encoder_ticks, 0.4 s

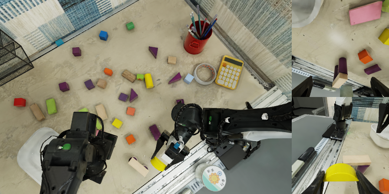R joints 46 73 16 25 -57 -27, 89 -15 115, -27 92 -29, 96 28 -2, 52. L joints -36 93 73 -73 11 -73, 200 118 120, -18 -12 -98, 61 -79 -1, 91. Camera 151 1 762, 22 -15 -96, -57 -82 0
2572,2880,2227,2336,1403,1736,52,1639,3108,2874,1218,2178,1218,91

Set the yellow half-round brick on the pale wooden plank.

2570,2880,2234,2336,1395,1738,48,1639,3108,2874,1218,2178,1218,93
